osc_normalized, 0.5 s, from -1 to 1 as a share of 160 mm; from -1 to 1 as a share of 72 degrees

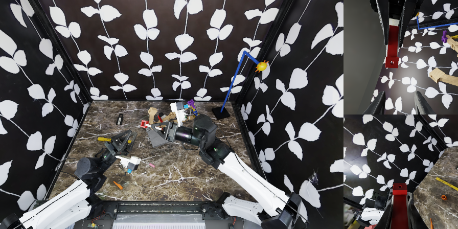R 225 8 403, 32 95 -3, 60 -23 -77, 24. L 219 110 357, 57 -68 45, 42 -23 -88, 41. Camera -118 -48 892, 64 -1 -77, 0 -100 1

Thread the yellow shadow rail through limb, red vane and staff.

[0.227, -0.616, -0.364, -0.140, -0.384, -0.146, 1.00, 0.498, 0.159, -0.221, -0.170, 0.438, 0.085, 0.12]
